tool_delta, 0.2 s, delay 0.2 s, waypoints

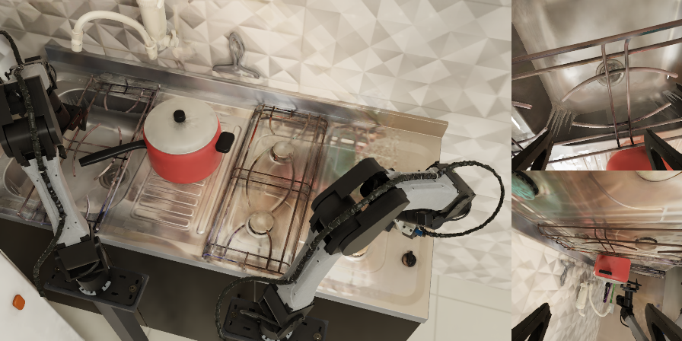R 234 938 581, -54 61 58, -58 24 -78, 92. L -465 1017 795, 7 100 5, 38 -8 92, 89. Camera 1112, 0 82 57, 100 0 0

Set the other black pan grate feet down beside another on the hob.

R500500500500499501501 L508515518500505487501
